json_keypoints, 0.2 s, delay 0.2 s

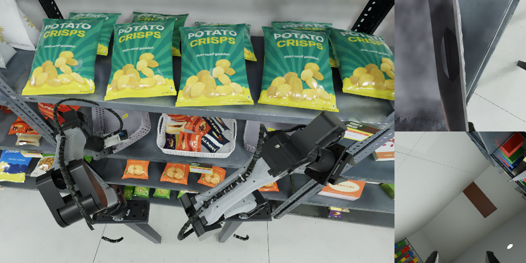R 10 -438 358, -11 -87 -47, 64 -43 63, 39. L 225 276 112, 34 -24 -91, -91 -32 -26, 3. Camera -197 -61 865, 55 0 -84, -1 -100 -1
{"right": {"points": [24.2, -333.4, 414.5, -8.6, -425.8, 339.2, 29.5, -451.0, 376.8]}, "left": {"points": [184.7, 304.2, 221.7, 214.8, 272.2, 109.5, 235.6, 279.5, 115.3]}}

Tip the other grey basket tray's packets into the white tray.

{"right": {"points": [23.9, -333.1, 414.5, -8.9, -425.4, 339.1, 29.7, -450.8, 377.0]}, "left": {"points": [202.3, 316.7, 222.7, 227.4, 323.2, 105.1, 246.4, 325.1, 110.9]}}
